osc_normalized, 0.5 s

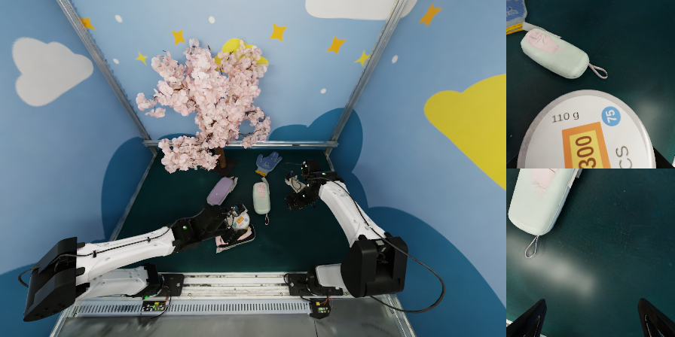R 290 -260 148, 21 12 -97, 50 -87 0, 90. L 201 -8 136, 42 -61 -67, -83 -56 0, 80. Camera -52 -54 803, 63 -2 -78, -1 -100 2

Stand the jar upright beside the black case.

[0.000, 0.000, 0.000, 0.000, 0.000, 0.000, -1.00, -0.037, -0.340, 0.002, 0.004, 0.002, -0.135, -0.64]
